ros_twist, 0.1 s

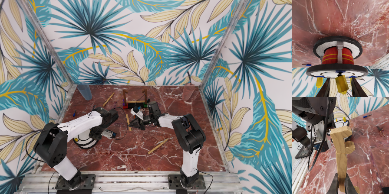R 298 20 120, -15 94 -30, 93 3 -36, 11. L 238 244 107, 4 54 -84, -100 7 0, 34. Camera -110 -60 911, 63 -2 -78, 0 -100 2

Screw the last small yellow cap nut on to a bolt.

right_twist: {linear: {x: 0.000, y: 0.000, z: 0.000}, angular: {x: 0.00, y: 0.00, z: 0.00}}
right_gripper: {position: 0.000}
left_twist: {linear: {x: 0.000, y: 0.009, z: 0.012}, angular: {x: -0.47, y: -0.09, z: 0.44}}
left_gripper: {position: 0.035}
